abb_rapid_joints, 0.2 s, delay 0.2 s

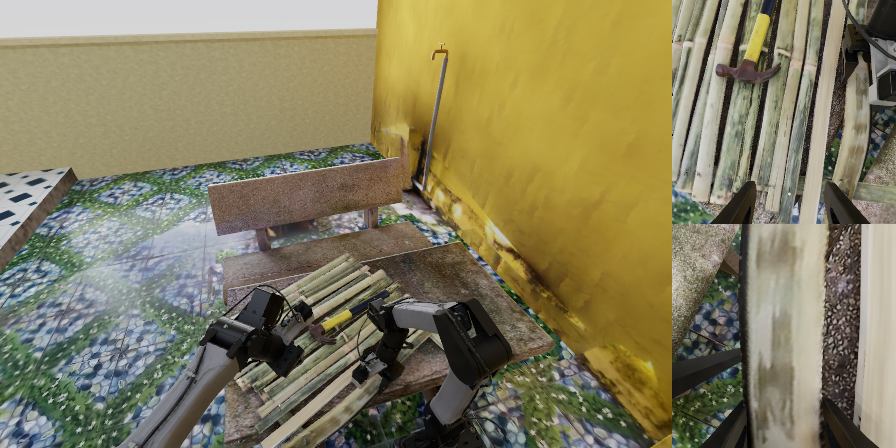R joints 11 86 44 -56 -24 -106, 172 -149 32, -22 39 -90, 90 43 -3, 51. L joints -39 69 69 -59 11 18, 211 54 214, 27 -45 -85, -86 -51 -1, 52. Camera -226 77 901, 78 -23 -59, -29 -96 0
T_ROB_R: MoveAbsJ [10.9,86.0,43.9,-55.9,-24.3,-106.3], vmax, fine, tool0;
T_ROB_R: g_MoveTo 50.6;
T_ROB_L: MoveAbsJ [-38.5,69.0,69.1,-59.3,11.2,17.6], vmax, fine, tool0;
T_ROB_L: g_MoveTo 51.5;

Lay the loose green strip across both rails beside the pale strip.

T_ROB_R: MoveAbsJ [10.8,86.8,44.2,-54.8,-23.8,-107.4], vmax, fine, tool0;
T_ROB_R: g_MoveTo 9.9;
T_ROB_L: g_MoveTo 51.9;
